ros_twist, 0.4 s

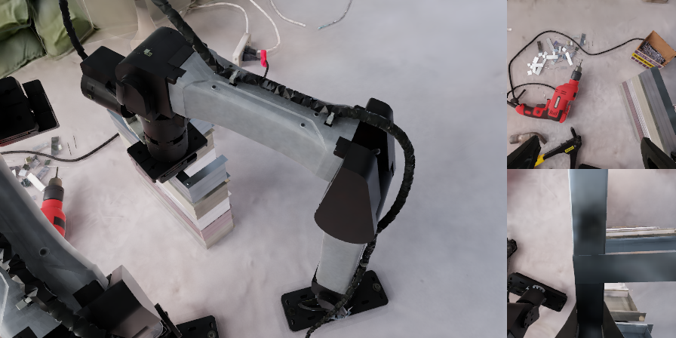R 226 77 231, 16 10 -98, 49 -87 -1, 14. L 254 265 362, 54 13 -83, 22 -98 -1, 93. Camera -123 31 712, 55 -15 -82, -26 -96 0

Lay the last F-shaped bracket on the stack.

right_twist: {linear: {x: 0.001, y: 0.001, z: 0.000}, angular: {x: -0.01, y: 0.01, z: 0.00}}
right_gripper: {position: 0.000}
left_twist: {linear: {x: 0.000, y: 0.000, z: 0.000}, angular: {x: 0.00, y: 0.00, z: 0.00}}
left_gripper: {position: 0.093}
